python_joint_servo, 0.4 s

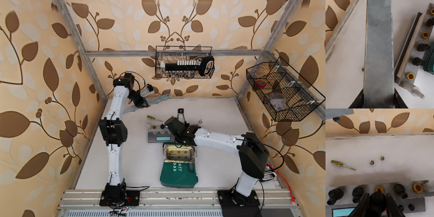R joints 53 102 74 -20 46 38, 364 -18 180, 85 -5 -53, -6 -100 1, 26. L joints -4 132 144 -85 30 56, 482 186 223, 22 -52 -82, -91 -42 3, 38. Camera -144 71 879, 67 1 -75, 0 -100 -1
right.servo_j([0.932, 1.789, 1.294, -0.353, 0.800, 0.671])
right.gripper.move(0.026)
left.servo_j([-0.073, 2.303, 2.513, -1.478, 0.529, 0.979])
left.gripper.move(0.038)

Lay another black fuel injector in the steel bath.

right.servo_j([0.927, 1.823, 1.541, -0.938, 0.501, 0.905])
right.gripper.move(0.000)
left.gripper.move(0.000)
